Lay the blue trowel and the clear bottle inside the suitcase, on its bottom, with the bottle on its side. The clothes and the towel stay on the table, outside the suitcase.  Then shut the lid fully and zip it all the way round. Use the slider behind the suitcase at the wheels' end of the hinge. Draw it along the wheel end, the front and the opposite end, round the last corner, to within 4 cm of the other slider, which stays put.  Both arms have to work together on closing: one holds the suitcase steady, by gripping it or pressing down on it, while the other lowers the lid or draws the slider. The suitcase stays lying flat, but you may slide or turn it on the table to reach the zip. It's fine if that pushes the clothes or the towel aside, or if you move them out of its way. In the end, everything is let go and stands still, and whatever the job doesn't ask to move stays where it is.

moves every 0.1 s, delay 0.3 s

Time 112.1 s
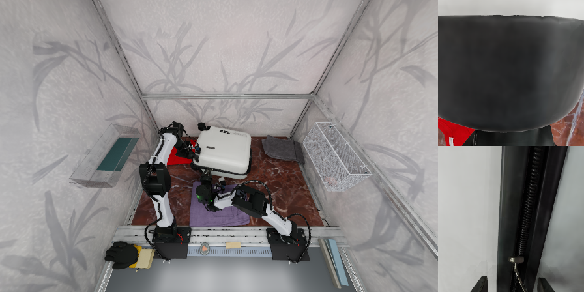C550 R481692365512501599502600499038 L450682385526596514477521405044

R495499493497498506485 L500500498
R495495494499498505493 L500500498
R495489494500497505487
R497492495500497503490
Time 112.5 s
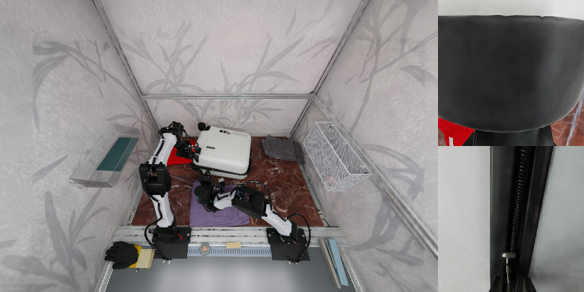C550 R480694365513502599502600497015 L450682385526596514477521405044

R498496496 L501498500
R498497496 L501497500
R498497496 L502497500
R498497496 L502497500
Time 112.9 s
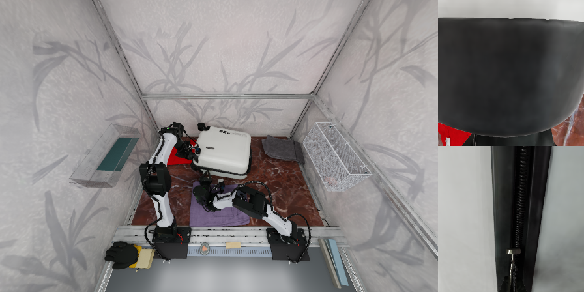C550 R480692364512503599497600498003 L450683385525596513477519405044

R498497496 L502497500
R498497496 L501497500
R498497496 L501497500
R498498496 L502497500
R497498497 L502497500
R497498497 L502497500
R497498497 L501497500
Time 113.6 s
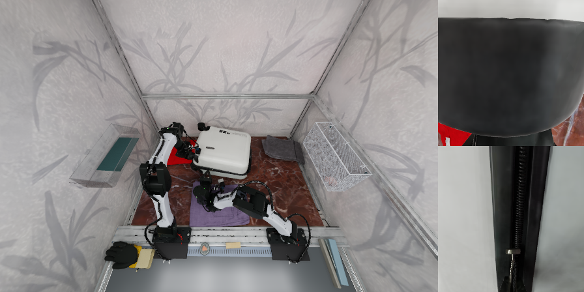C550 R480692364512503599496600497003 L450683385525596513477519405044

R497498497 L501497500
R497498497 L502497500
R497498497 L502497500
R497498497 L502497500
R497498497 L502498500
R497498498 L501497500
R497498498 L501497500
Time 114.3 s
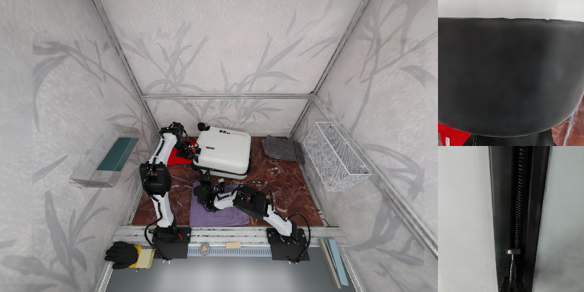C550 R480692364511503599496600497003 L450683385525596513477519405044

R497498498 L501497500
R497498498 L502497500
R497498498 L502497500
R497498498 L502497500
R497498498 L502498500
R497498498 L502498500
R497498498 L501497500
R503498495500502499498 L495505501502501499490
R510498492499506499498 L489513502502503498490
R521499490499503498498 L489513503502503498490
R533498489500501497498 L490510505503504499490
R542496488501499497498 L492507506503503500490
R545496489502499497498 L492507506503502500490
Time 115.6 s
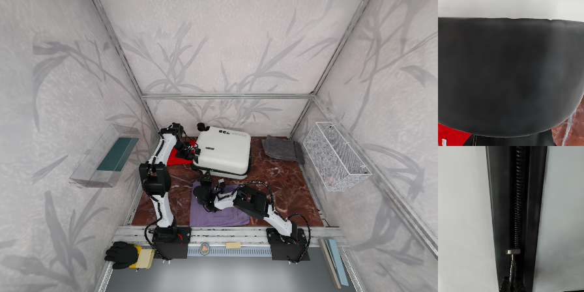C550 R480693363510504599495600496003 L449684384526596512477518404044

R548496491502503497498 L492507507503501500490
R551497492502506497498 L492507507503500500490
R554497495502510497498 L491507508503499500490
R557497496502513497498 L491507508503498500490
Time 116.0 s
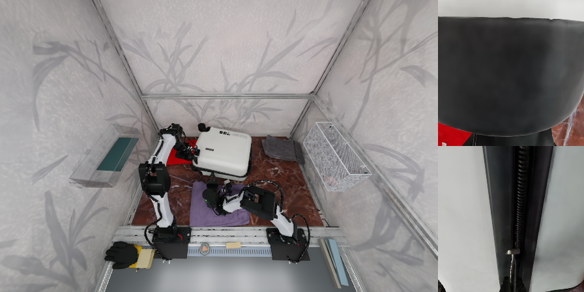C550 R488694359496507600495600493003 L449684383527596511474518405044

R560497498502515497497 L490507508503498501490
R563497499502516497497 L490507508503497501490
R565497500502517497497 L490507509502497501490
R565497501501518498497 L490507509502497501490
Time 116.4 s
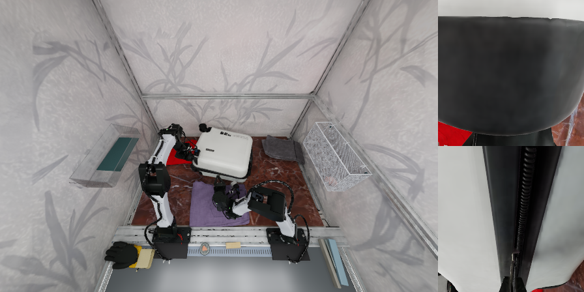C550 R496693354489508599496600491003 L450684383527596511472519406044

R566497501501518498497 L489507509502497501490
R567497501501519498497 L489507509502497501490
R566497499501519498497 L490507509502497501490
R565497498501519498497 L489507509502497501490
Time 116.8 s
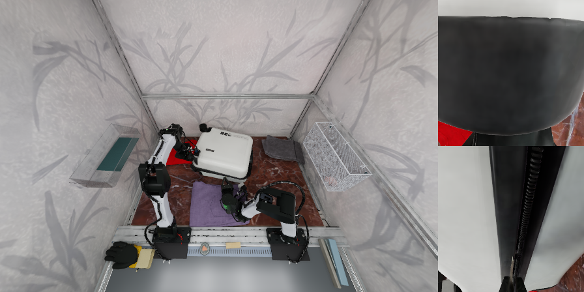C550 R507693351486510599498599489004 L450684383528595511471519406044

R563498497501519497497 L489507509502497501490
R561498496502519496497 L489507508502496501490
R557498496502519496497 L489507508502496501490
R555498497503519496497 L489507508502495501490
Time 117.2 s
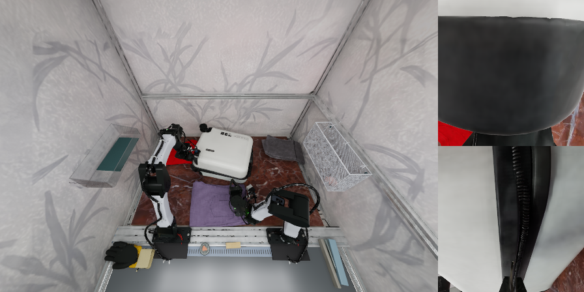C550 R518693347487513598497599486003 L450684383528595511471520406044

R554499497503520495497 L489507507501497501490
R553499497504520495497 L489507505501500501490
R553499498504520495497 L489507503501503501490
R554499500504521495497 L489507501501507501490
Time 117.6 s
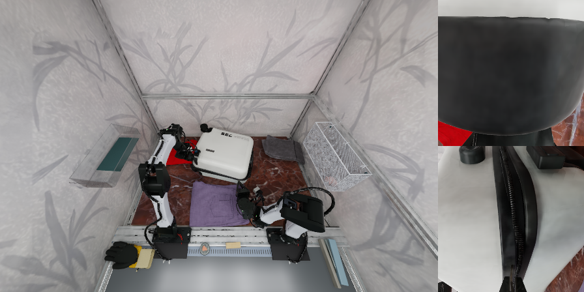C550 R528693344488515598498599485003 L450684383528595512469520407044

R556499502504522494498 L490507500501509501490
R558500504504523494498 L490507498500511501490
R561500509504524494497 L491508496500511501490
R563500514504526493498 L491508494499512502490
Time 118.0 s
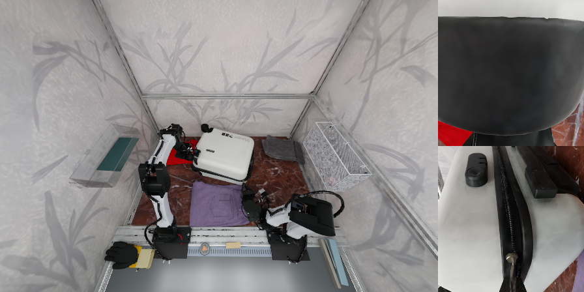C550 R534693341489515598498599485003 L450684383529595512467522408044

R565500518504527493497 L492508493499511502490
R564500520503527493498 L494508492499511502490
R562500524503526493497 L495508491499512502490
R560500526502525493497 L497508491499513502490
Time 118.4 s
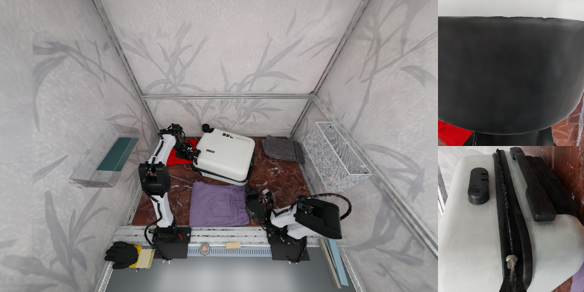C550 R540693342491515598500599485003 L450684384529595512465523409044

R556500529502523493497 L497508491499513502490
R553500531501523493498 L497508491499513502490
R550500534501520493497 L497508490499513502490
R547500537501518493497 L497508490499513502490
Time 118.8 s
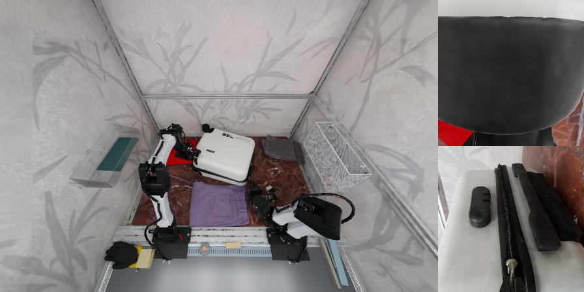C550 R546693347493515599502599485003 L450684384529595512465523409044

R544500541500514494497 L497508491499513502490
R541501543500511494498 L497508491499513502490
R538501545499506495497 L497508491499512502490
R535501546499502495497 L497508491499513502490
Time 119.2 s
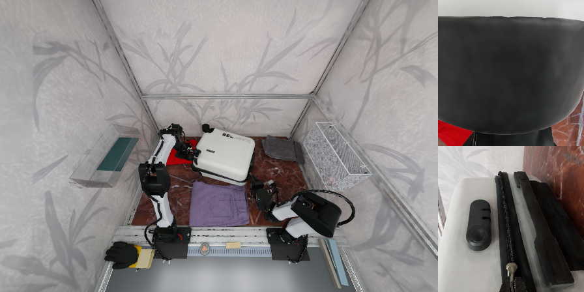C550 R549693356492516598504599484003 L450684384530595512465523409044

R533501544499499496497 L497508491499513502490
R530502540499498497497 L497508491499513502490
R527502535499499498498 L497508491499513502490
R524502527499503499498 L497508491499512502490
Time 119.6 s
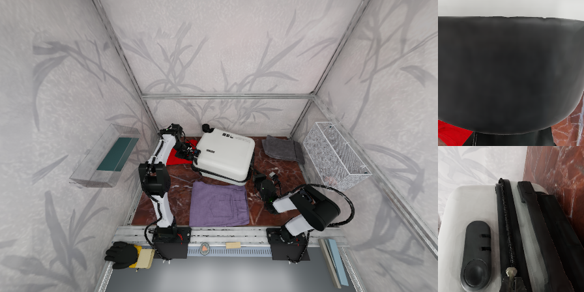C550 R554693366485518597509598483003 L450684384530595512465523409044

R523502525499504499498 L497508491499512502490
R523503525499505499498 L497508491499512502490
R523503525499505499498 L497508491499512502490
R522503525500505500498 L497508491499512502490
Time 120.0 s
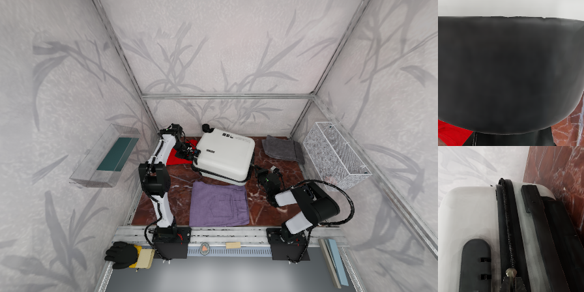C550 R556693373475520595512598483003 L450684384530595512465523409044

R522503524499506500498 L497508492499512502490
R522503525499506500498 L497508492499512502490
R521503525499505500498 L497508492500512502490
R521503523499506500498 L497508492500512502490
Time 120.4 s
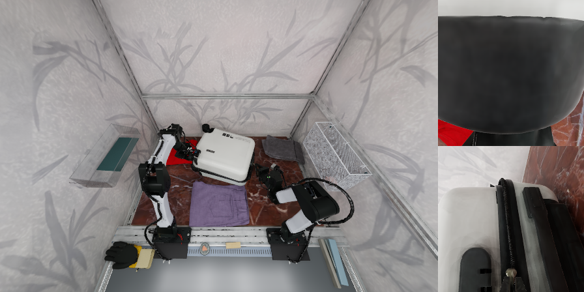C550 R557693376470520593513598483003 L450684384530595512465523409044

R520503520500508501498 L497508492499512502490
R519503517500509501498 L497508492499512503490
R519503516500510501498 L497508492499512503490
R519503516500510501498 L497508492499512503490
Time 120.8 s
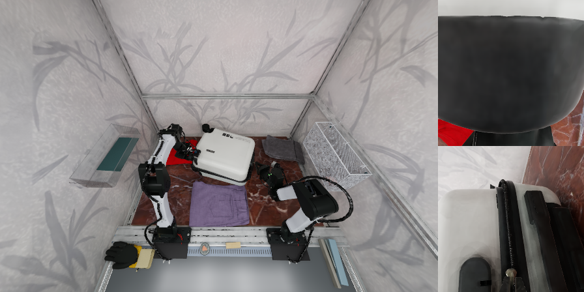C550 R558693378466521592515598483003 L450684384530595513465523409044

R519503516500510501498 L497508492499512503490
R519503516500510501498 L497508492499512503490
R519503516500510501498 L497508492499512503490
R519503516500510501498 L497508492499512503490
R530503521500501500498 L497507490499512503490
R542503526500493500498 L497508487499512503490
R543503534500488500498 L497508487499512503490
R541503537500487500498 L496508487498512503490
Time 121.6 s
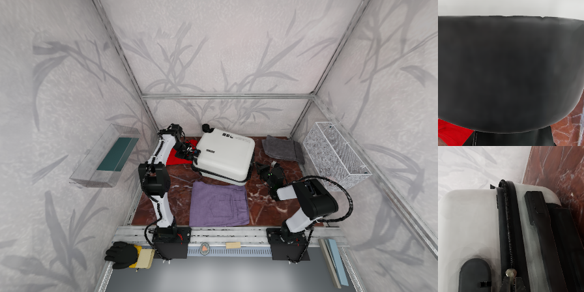C550 R559693378466521592515598484003 L450684384530594513465523409044

R537504540500488500498 L493507486497510504490
R535504542500489501498 L492507486496509505490
R535504542500490501498 L494508485496509505490
R535504543500490501498 L495508485496510505490
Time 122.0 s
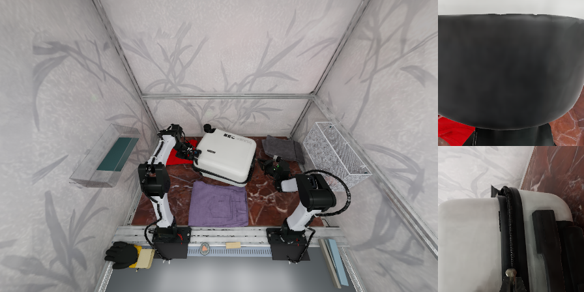C550 R564693386448521583518598487003 L452684384533593514463527411044

R534504543500491501498 L498508486496510505490
R533504544500492500498 L500508486496511505490
R527504544500493500498 L502508487496511505490
R520504544499494500498 L503508488496511505490
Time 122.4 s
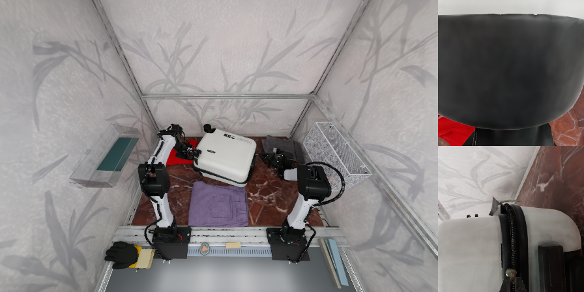C550 R567693397432520571519598491003 L452684384533593514463527411044

R510503543500495500498 L502508490496510505490
R501503542500496500498 L504508491496510505490
R493503540500498499498 L504508493496506505490
R486503539500499499498 L505508494496502504490
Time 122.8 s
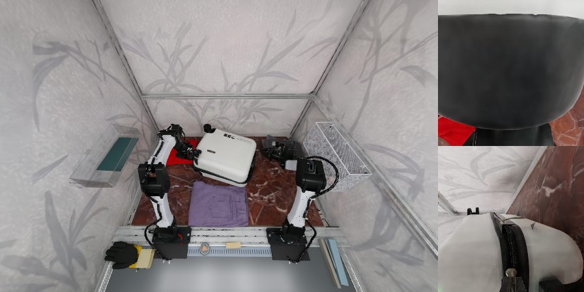C550 R570693407422519559519598494003 L452684384533593514463527411044

R478503536501499499498 L505508495497502504490
R471502533501498499498 L505508495497502504490
R465502527501498499498 L506508495497503504490
R462502522501497500498 L506508495497503504490
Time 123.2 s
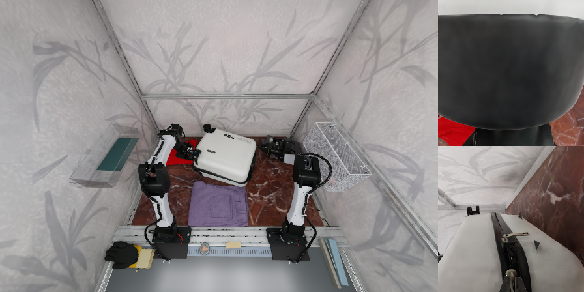C550 R568693415417518552519598496003 L452684384532594514463526411044

R465503516 L505508495497503504490
R467503513500497501498 L506508495497503504490
R465503511500495502498 L506508495497504504490
R467503509500495502498 L507508496497504503490
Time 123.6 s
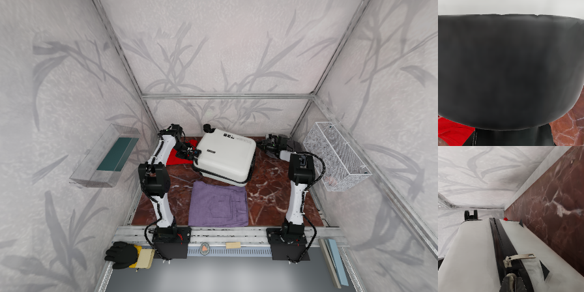C550 R563693422416519551521598498003 L451684384532594514464525410044

R465503508500495502498 L507508496498505503490
R465503507500496502498 L508508496498506503490
R463503508500496502498 L508508497498506503490
R463503507500496502498 L509508497498506502490
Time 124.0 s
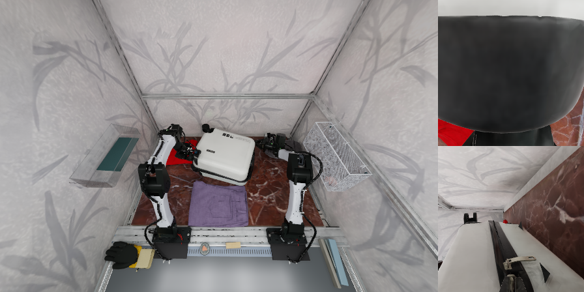C550 R561693424417520551522598499003 L451684383530594513465523409044

R462503507499496503498 L509508497499507502490
R461504507499495503498 L510508497499507501490
R460504507499495503498 L511508498499507501490
R461504506499495503498 L511508498499508501490
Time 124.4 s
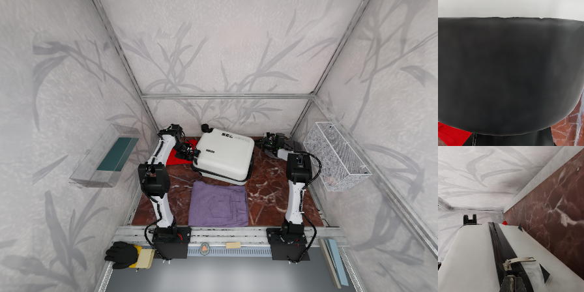C550 R560693425417520552523597499003 L450684383529595513466522409044

R463504503499495503498 L512508498499508501490
R465504502499495503498 L513508498500509500490
R465504501499495503498 L513508498500509500490
R465504501499495503498 L513508498500509500490
